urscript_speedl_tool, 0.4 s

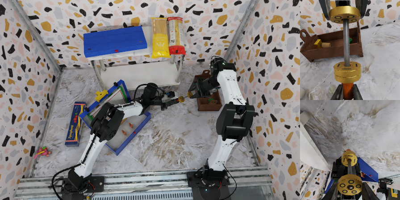R 218 779 525, -56 83 8, 18 21 -96, 36. L 152 863 536, 96 25 14, 8 21 -97, 15. Camera 949, 0 85 53, 100 0 0

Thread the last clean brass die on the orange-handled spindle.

speedl(in_tool([0.000, 0.000, -0.001, 0.00, 0.00, 0.00]), a=5) # right
rq_move(255) # right
speedl(in_tool([0.000, 0.003, 0.000, 0.00, 0.00, -0.01]), a=5) # left
rq_move(255) # left
